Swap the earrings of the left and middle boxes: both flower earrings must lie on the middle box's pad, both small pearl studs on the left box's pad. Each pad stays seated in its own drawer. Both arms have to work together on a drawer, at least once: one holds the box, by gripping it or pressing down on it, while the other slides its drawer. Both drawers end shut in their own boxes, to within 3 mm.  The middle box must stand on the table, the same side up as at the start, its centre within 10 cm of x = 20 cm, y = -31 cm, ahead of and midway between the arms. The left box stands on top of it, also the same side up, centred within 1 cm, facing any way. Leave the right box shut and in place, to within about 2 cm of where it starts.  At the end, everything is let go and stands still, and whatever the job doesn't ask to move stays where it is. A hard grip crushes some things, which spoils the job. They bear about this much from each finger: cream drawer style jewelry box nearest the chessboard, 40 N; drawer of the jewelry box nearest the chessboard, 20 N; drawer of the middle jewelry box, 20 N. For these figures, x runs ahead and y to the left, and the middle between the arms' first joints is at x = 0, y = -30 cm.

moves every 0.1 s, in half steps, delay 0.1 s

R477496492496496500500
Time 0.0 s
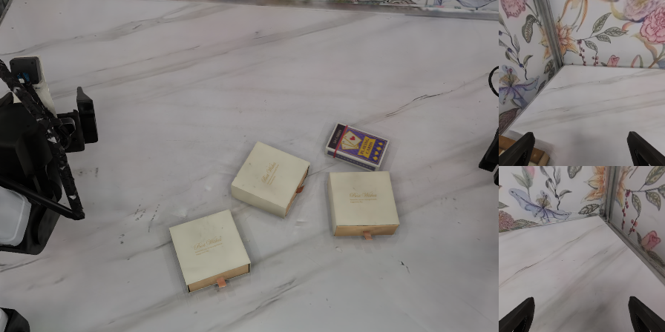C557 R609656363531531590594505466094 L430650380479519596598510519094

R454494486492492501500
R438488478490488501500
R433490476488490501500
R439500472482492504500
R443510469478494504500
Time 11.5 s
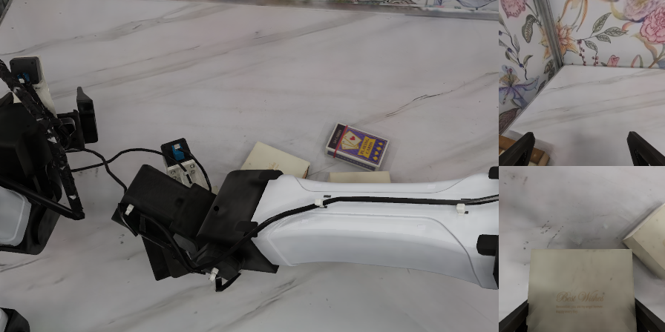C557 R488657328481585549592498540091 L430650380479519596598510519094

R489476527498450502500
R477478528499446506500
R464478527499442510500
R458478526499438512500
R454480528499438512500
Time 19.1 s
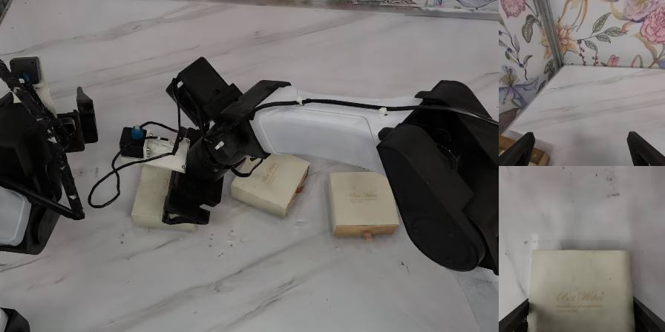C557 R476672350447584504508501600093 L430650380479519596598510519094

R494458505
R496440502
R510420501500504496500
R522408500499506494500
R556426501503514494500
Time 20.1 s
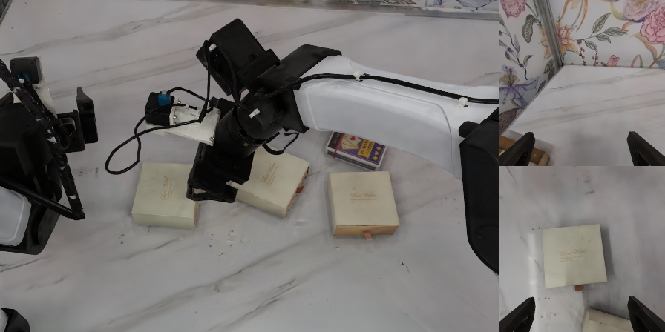C557 R491658352450586513520497598093 L430650380479519596598510519094

R563470526520526500500
R561464528522526500500
R559464531522526500500
R569470524520526500500
R565470526520524500500
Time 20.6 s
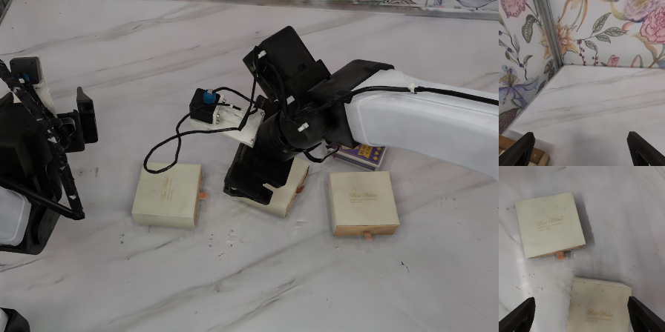C557 R503657353454585525532490594093 L430650380479519596598510519094

R542470524518518500500
R528480519514514499500
R520492516510510499500
R521500512508510497500
R517496510508510499500
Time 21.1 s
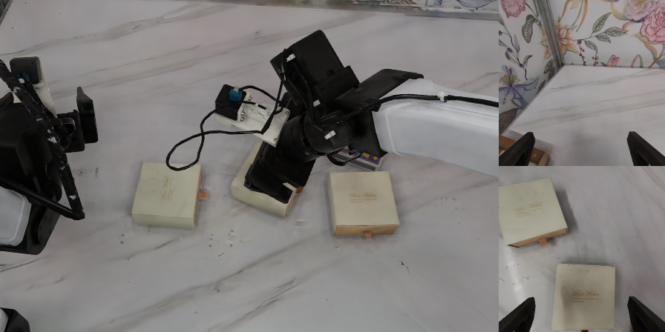C557 R510658355457585532539486591093 L430650380479519596598510519094

R511494511508508499500
R507494511508506499500
R507496511506506499500
R507502509506506497500
R509506507504506498500
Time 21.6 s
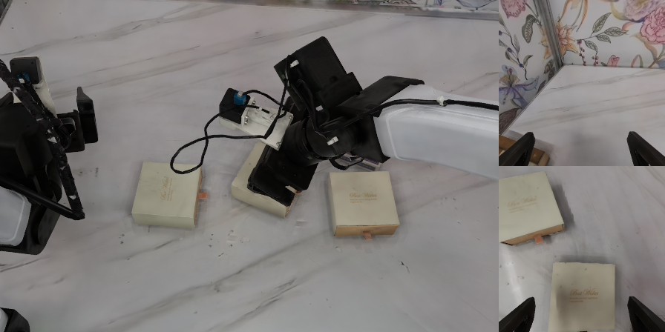C557 R511660356457584533540485590093 L430650380479519596598510519094

R509504507504506496500
R509502507504506496500
R507500507504506498500
R507500507504506498500
R507500507504506496500
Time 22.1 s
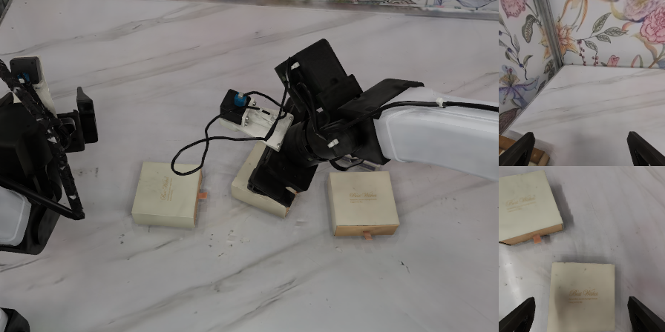C557 R511660356457584534540485590093 L430650380479519596598510519094

R509500505502506496500
R509500505502506496500
R509500505502506496500
R507500505502504496500
R509500505502504496500
R507500505
R507500505
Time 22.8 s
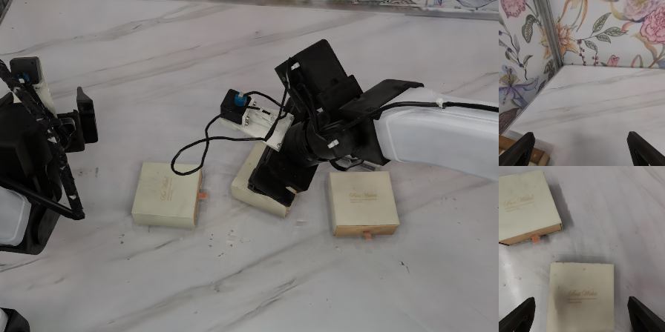C557 R511660356457584534541484590093 L430650380479519596598510519093

R507500505
R507500505
R507500505
R504500504
R504500502
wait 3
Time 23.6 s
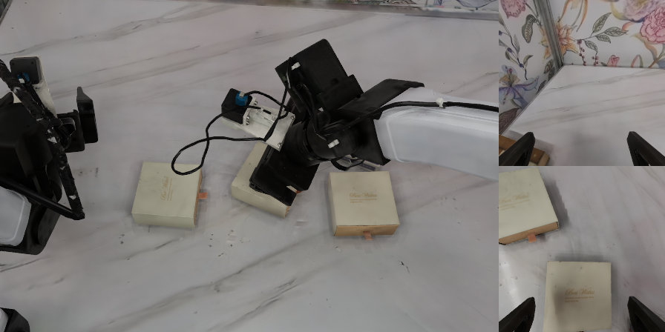C557 R512660357459584535542483589093 L430650380479519596598510519093

R504508498
R506520497500502500500
R508530495
R510538495
R504536498
R500530502
R496528504
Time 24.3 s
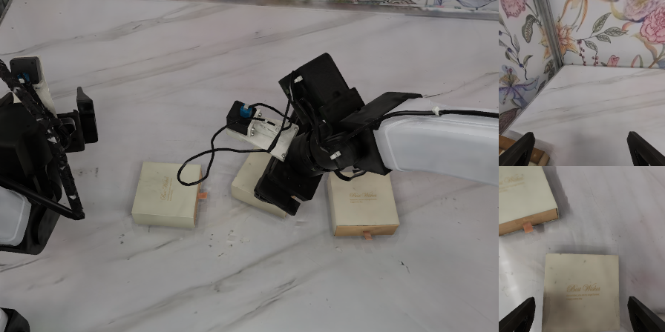C557 R513666355460585534542484589093 L430650380479519596598510519093

R496526504
R496526504
R498526504
R498518502
R501512506
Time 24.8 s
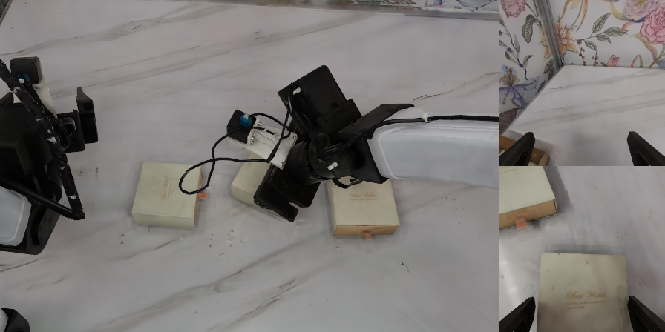C557 R513670356460585535542483589093 L430650380479519596598510519093

R501508508
R503508510
R503508510
R499508506493500507500
R496508504485500511500
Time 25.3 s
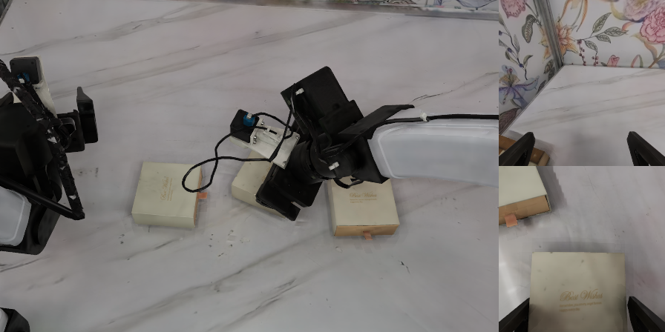C557 R515672357460585535544484589093 L430650380479519596598510519093

R494508505477498514500
R492506503471498517500
R490502497479498514500
R489500491485496511500
R487498487491496507500
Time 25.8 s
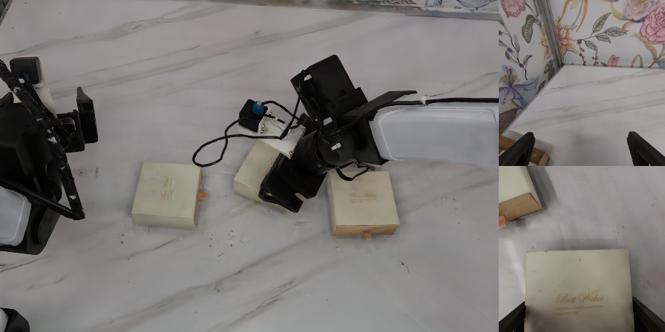C557 R515673359456586526546497589093 L430650380479519596598510519093

R487498489495496507500
R489498491495496507500
R489498491495496507500
R489498491494496505500
R489498491496496504500
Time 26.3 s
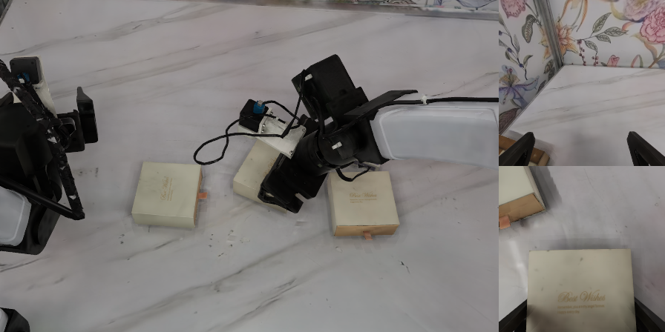C557 R515673359455586525546498589093 L430650380479519596598510519093

R489498491496496504500
R489498491496496504500
R489498491496496504500
R489498493496496504500
R489498493496496504500
R491498495
R493498495
R494498497
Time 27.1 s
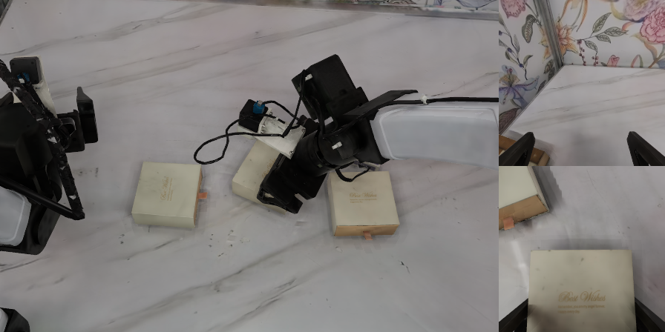C557 R515673358454585524545499589093 L430650380479519596598510519093

R494498497
R494500497
R494498497
R494498497
R494500497
R494498497
R494498497
R494500497
R494498497498498502495
R494500497498498502495
R494500497498498502495
R494500497498498502495
R494500497498498502495
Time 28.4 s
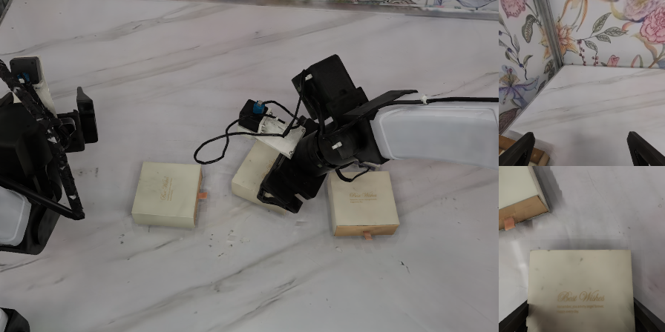C557 R515673358454585524545499589091 L430650380479519596598510519093

R494498497498498502508
R494468497
R496440498
R496434500
R496412500 L513500491496512500495
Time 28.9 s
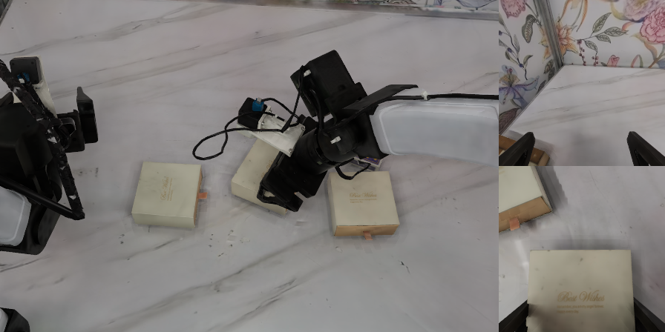C557 R514671358454586521545502589091 L430650380479519596598510519093

R498394496 L526500481492524501495
R498400496506498503500 L530500479492526503495
R489416471506488503500 L534504475488530503495
R480440440504476504500 L536516473484534505495
R482460433502474502500 L530520473482530504495
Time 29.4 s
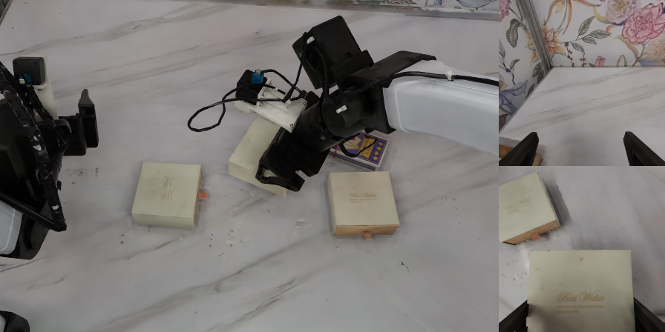C557 R513658356453586521543502590091 L435648377493521598599510504084

R475472422504468502500 L532520473484532504495
R476484416504466502500 L536522473482534504495
R478490414504466502500 L535522471482534506495
R475488410504462502500 L537520468482534506495
R473484410506462503500 L539520468482536506495
